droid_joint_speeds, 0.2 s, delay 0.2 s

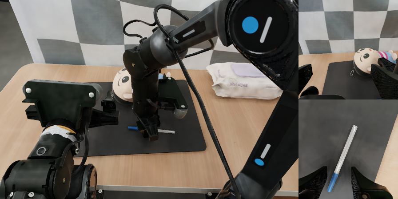R joints 44 97 -48 -1 46 118, 201 27 24, 5 -1 -100, -96 -28 -5, 39. L joints 1 -1 0 -2 18 7, 177 160 153, 98 3 -21, 1 -100 -6, 100. Camera -156 11 467, 72 2 -69, 4 -100 1

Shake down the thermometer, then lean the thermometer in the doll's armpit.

[0.00, 0.01, 0.00, 0.00, 0.00, 0.00, 0.62, 0.00, 0.00, 0.00, 0.00, 0.00, 0.00, 0.00]
